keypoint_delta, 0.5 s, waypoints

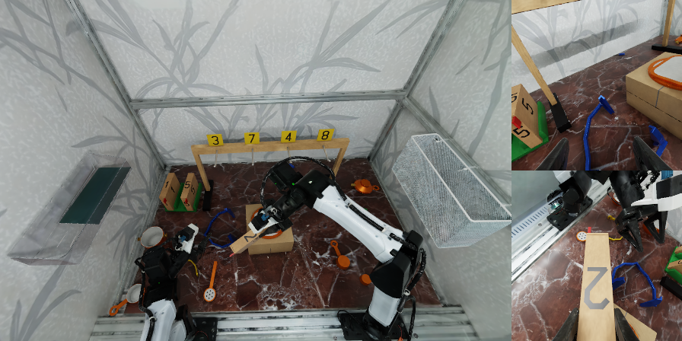R -9 612 284, -67 69 -28, -57 -24 79, 28. L -220 713 326, 45 19 87, 86 18 -48, 59. Camera 869, -2 76 65, 100 3 0

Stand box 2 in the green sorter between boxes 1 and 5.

R501500505485495522516507479 L557454435547518423582506473
